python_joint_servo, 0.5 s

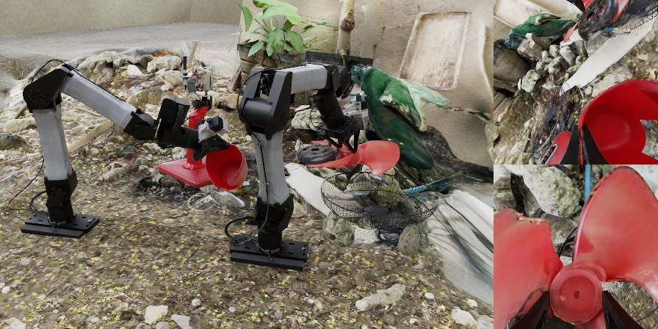R joints -26 78 74 -62 15 16, 260 -478 205, 24 -41 -88, -73 -67 11, 57. L joints -71 90 53 16 -16 38, 201 -132 203, 55 -76 -34, -72 -23 -65, 5. Camera -841 -418 622, 89 19 -41, 21 -98 0
right.servo_j([-0.459, 1.363, 1.294, -1.078, 0.264, 0.281])
right.gripper.move(0.057)
left.servo_j([-1.233, 1.568, 0.921, 0.287, -0.271, 0.663])
left.gripper.move(0.005)

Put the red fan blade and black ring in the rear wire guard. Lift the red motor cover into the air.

right.servo_j([-0.723, 1.297, 1.258, -1.080, 0.216, 0.121])
right.gripper.move(0.017)
left.servo_j([-1.162, 1.732, 0.925, 0.691, -0.220, 0.438])
left.gripper.move(0.000)
